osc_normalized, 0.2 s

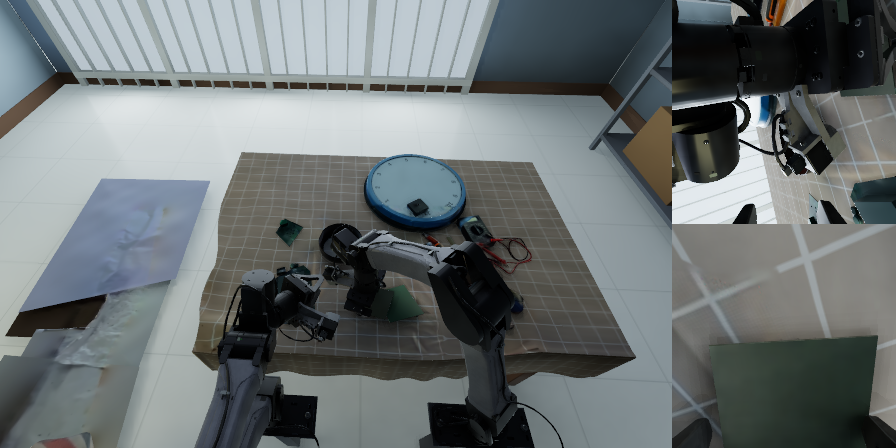R 282 16 22, 3 -5 -100, 94 -34 5, 91. L 241 136 161, 70 -57 -43, -35 24 -90, 36. Camera -108 71 824, 63 4 -78, 5 -100 -1

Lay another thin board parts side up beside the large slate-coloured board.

[0.002, -0.002, -0.001, 0.000, 0.000, 0.000, -0.98, -0.025, -0.126, 0.000, 0.004, -0.034, -0.110, 0.20]
